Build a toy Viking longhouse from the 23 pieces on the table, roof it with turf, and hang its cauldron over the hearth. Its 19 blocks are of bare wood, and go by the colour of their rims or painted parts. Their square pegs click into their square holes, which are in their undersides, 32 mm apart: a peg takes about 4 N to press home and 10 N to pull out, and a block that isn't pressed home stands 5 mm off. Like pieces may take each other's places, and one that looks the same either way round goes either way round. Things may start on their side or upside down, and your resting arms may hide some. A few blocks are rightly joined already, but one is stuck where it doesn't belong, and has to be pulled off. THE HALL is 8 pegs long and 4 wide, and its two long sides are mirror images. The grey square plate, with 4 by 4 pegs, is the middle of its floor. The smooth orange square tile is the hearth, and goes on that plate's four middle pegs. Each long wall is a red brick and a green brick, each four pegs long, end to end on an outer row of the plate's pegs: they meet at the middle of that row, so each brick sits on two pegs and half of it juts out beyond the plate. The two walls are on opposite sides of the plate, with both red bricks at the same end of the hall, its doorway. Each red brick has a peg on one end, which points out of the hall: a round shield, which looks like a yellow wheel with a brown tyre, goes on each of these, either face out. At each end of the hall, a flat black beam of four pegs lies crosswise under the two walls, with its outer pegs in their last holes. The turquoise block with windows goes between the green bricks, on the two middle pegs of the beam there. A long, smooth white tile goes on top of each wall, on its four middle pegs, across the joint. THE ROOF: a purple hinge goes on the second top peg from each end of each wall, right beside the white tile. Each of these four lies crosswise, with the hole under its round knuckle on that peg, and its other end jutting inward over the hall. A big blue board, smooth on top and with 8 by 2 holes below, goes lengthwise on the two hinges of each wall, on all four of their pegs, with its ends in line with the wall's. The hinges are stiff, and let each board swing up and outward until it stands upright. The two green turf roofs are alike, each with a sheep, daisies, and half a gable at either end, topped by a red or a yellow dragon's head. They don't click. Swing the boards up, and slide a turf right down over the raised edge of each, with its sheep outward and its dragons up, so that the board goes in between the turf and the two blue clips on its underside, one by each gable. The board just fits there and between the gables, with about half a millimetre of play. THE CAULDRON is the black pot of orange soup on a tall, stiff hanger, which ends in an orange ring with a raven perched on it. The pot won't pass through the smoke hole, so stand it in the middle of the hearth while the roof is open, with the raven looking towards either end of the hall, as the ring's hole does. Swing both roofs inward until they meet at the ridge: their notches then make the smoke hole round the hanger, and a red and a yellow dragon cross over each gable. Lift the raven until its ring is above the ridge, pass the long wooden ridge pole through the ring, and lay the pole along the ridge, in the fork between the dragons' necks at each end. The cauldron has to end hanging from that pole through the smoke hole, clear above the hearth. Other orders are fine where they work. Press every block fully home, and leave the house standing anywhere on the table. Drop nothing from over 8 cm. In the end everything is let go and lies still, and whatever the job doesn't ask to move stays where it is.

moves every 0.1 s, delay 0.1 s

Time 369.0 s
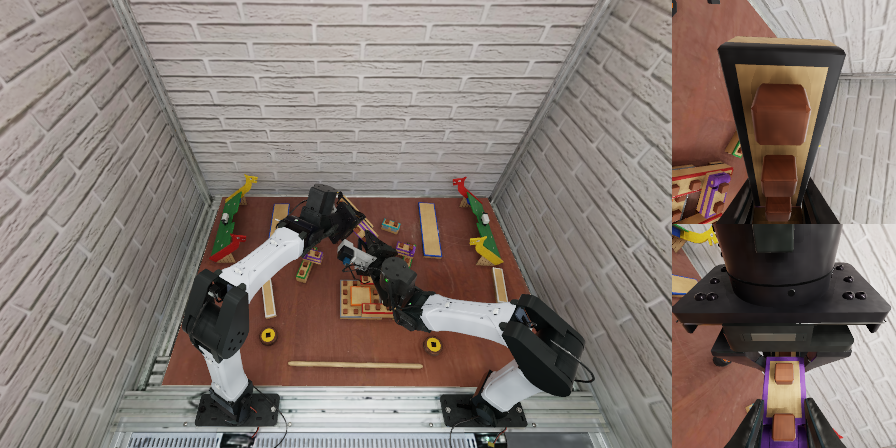C551 R520665377472505596552417520031 L520668391567553552552417518031

R438405443524462526490 L491537522500491509490
R437404442524461526490 L491538522500491509490
R437403441524461526490 L491539522500491509490
R436402440525460526490 L490539523500491509490
R436401439525460526490 L490539523500491509490
R435400438525459527490 L490540523500490509490
R435400438525459527490 L490540523500490509490
R435399438525459527490 L490540523500490509490
R435399438525459527490 L490540523500490509490
R435399438525459527490 L490540523500490509490
R435399438525459527490 L490540523500490509490
R435399438525459527490 L490540523500490509490
R435399438525459527490 L489540523500490509490
R435399438525459527490 L490540523500490509490
R435399438525459527490 L490540523500490509490
R435399438525459527490 L489540523500490509490
R435399438525459527490 L490540523500490509490
R435398437526459527490 L490540524500490509490
R434397436526458528490 L489541524500490509490
R434396435526458528490 L489541524500490509490
R433394434527457528490 L489542525500490510490
R433393433527457529490 L489543525500489510490
R432392432527456529490 L489543525500489510490
R431390430528456529490 L488543525500489510490
R431389429528455530490 L488544526500489510490
R431387428529455530490 L488544526500488510490
R431386428529454530490 L487544527500488510490
R430385427529454531490 L487544527500488510490
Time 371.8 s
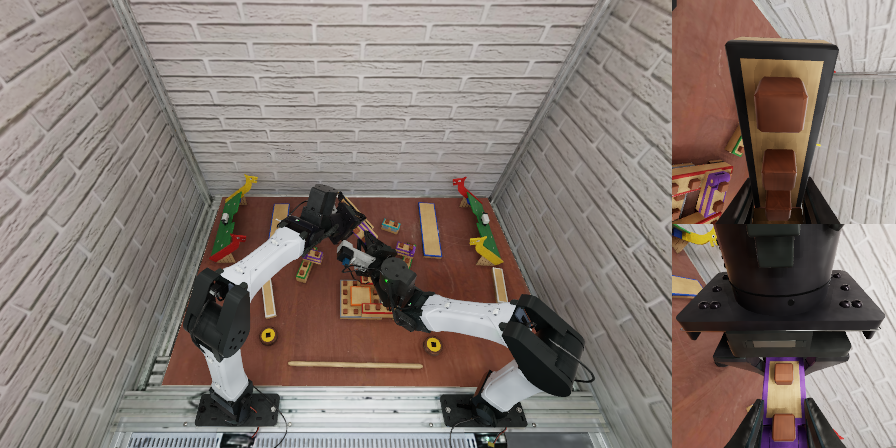C551 R519665376471505596552417520030 L520669391567554551552417519031

R430383426530453531490 L486544527500488510490
R430382425530453531490 L486544528501487511490
R431382425530453531490 L486544528501487511490
R431381425530453531490 L485544528501487511490
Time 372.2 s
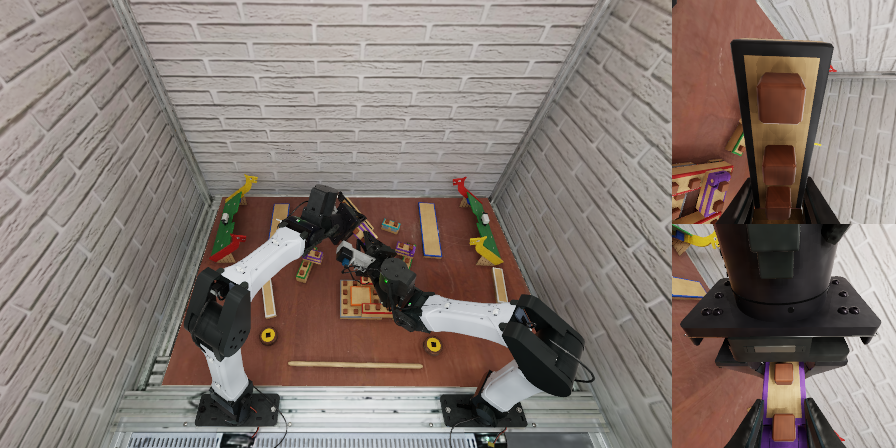C551 R519665376470505595552417521030 L520670391568554550552417520031

R431381425530453531490 L485543528501487511490
R432382425530454531490 L485543528501487511490
R432382425530454531490 L485542528501487511490
R433381426530454531490 L485542528501487511490
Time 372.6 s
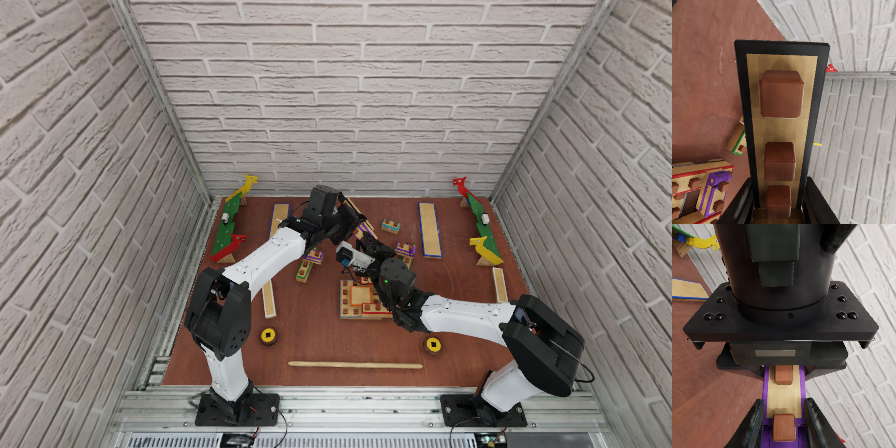C551 R518665376470505595552417521030 L521670391568554550552417520031

R433382426530454531490 L484542528502487511490
R433382426530454531490 L484541528502487511490
R434382426530455531490 L484541528502487511490
R434382426530455531490 L484541528502487511490
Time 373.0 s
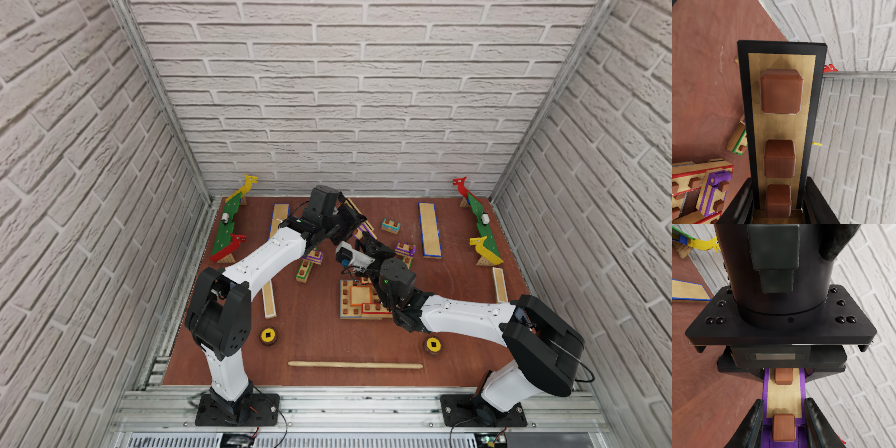C551 R518665376469505595552417521030 L521670391568554550552417520031

R436387430528457530490 L485539528502488510490
R437391434527458529490 L486538527502488510490
R442403442524463526490 L487534524502489509490
R447415451521467523490 L489530521501491508490
R453428459518472520490 L491525518501492507490
R460441468514477516490 L492521515501493505490
R467454475511482513490 L494516512501495504490
R475467483508487510490 L496512509500496503490
R482478488505491506490 L497508506500497502490
R490488493503495503490 L498504504500499501490
R493492495502497502490 L499503503
R495496496501498501490 L499501501500500500490
R495496496 L499501502
R495496496 L499501502
R495496496 L499501502
R495496496 L499501502
R495496496 L499501502
R495496496 L499501502
R495496497 L499501502
R495496497 L499501502
R495496497 L499501502
